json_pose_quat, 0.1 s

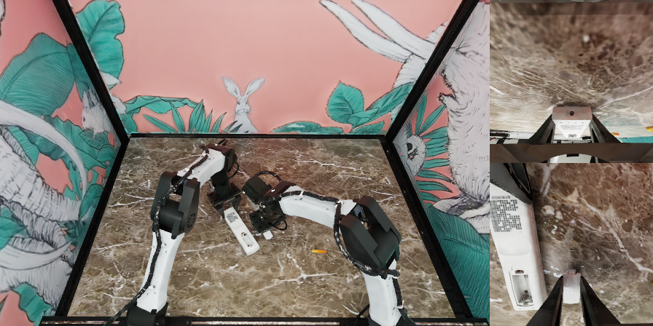R 311 0 32, 16 10 -98, 50 -87 -1, 24. L 366 116 18, -33 -19 -93, 53 -85 -2, 48. Camera -109 61 881, 63 0 -78, 1 -100 0
{"right": {"position": [0.311, 0.000, 0.032], "rotation": [0.029, -0.962, -0.256, -0.092], "gripper": 0.024}, "left": {"position": [0.366, 0.116, 0.018], "rotation": [0.046, 0.943, 0.271, -0.188], "gripper": 0.048}}

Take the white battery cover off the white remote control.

{"right": {"position": [0.301, -0.004, 0.018], "rotation": [0.027, -0.962, -0.264, -0.065], "gripper": 0.019}, "left": {"position": [0.367, 0.117, 0.010], "rotation": [0.037, 0.947, 0.267, -0.177], "gripper": 0.030}}
